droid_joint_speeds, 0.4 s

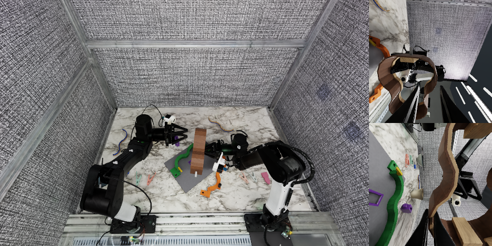R joints 21 110 39 70 -70 -91, 295 -19 151, -2 100 -2, -2 2 100, 8. L joints -12 86 50 30 74 -89, 311 70 279, 5 -100 -3, 7 -3 100, 37. Camera -127 75 880, 64 -1 -77, -1 -100 0

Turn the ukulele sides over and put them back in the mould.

[0.00, 0.00, 0.00, 0.00, 0.00, 0.00, 1.00, 0.00, 0.00, 0.00, 0.01, 0.00, 0.00, 0.59]
